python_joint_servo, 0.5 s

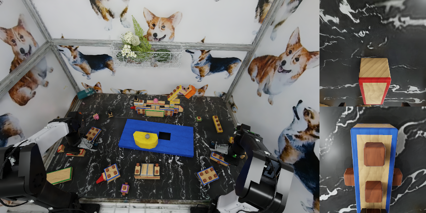R joints -27 92 57 -54 -1 -89, 245 -421 46, 0 -1 -100, 90 -44 1, 13. L joints 9 94 61 -55 -14 99, 272 382 61, -1 23 -97, -100 0 2, 51. Camera -49 -51 803, 65 0 -76, 2 -100 2
right.servo_j([-0.465, 1.607, 0.990, -0.940, -0.014, -1.545])
right.gripper.move(0.013)
left.servo_j([0.149, 1.640, 1.057, -0.967, -0.236, 1.732])
left.gripper.move(0.051)

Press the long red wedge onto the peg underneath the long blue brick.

right.gripper.move(0.000)
left.servo_j([0.159, 1.613, 1.057, -0.966, -0.255, 1.763])
